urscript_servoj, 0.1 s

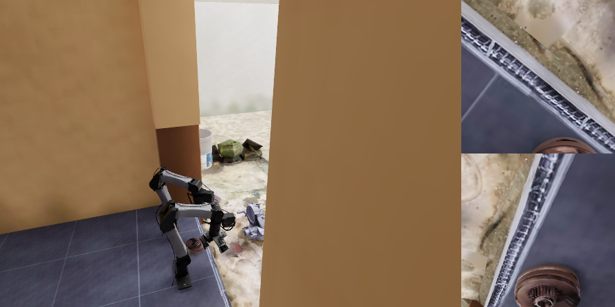R joints -2 74 61 -81 -11 67, 182 -149 276, -8 21 -98, -94 -35 0, 92. L joints -34 70 60 -76 -9 -74, 179 99 278, 13 12 -98, 64 -77 -1, 63. Camera -87 -1275 1357, 29 86 -42, 95 -32 0
servoj([-0.0382, 1.2936, 1.0690, -1.4202, -0.1900, 1.1736]) # right
rq_move(0) # right
servoj([-0.5981, 1.2197, 1.0392, -1.3347, -0.1629, -1.2837]) # left
rq_move(79) # left

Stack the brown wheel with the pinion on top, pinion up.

halt
